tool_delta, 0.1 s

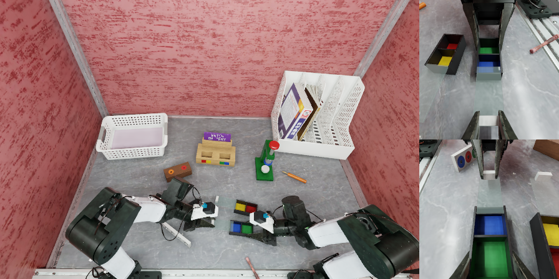R 165 864 299, -86 50 12, 13 -1 99, 44. L 26 843 317, 84 53 -10, -13 1 -99, 21. Camera 884, 2 77 64, 100 -2 0

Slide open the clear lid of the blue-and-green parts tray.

R500500500500500500457 L495501492500498500479
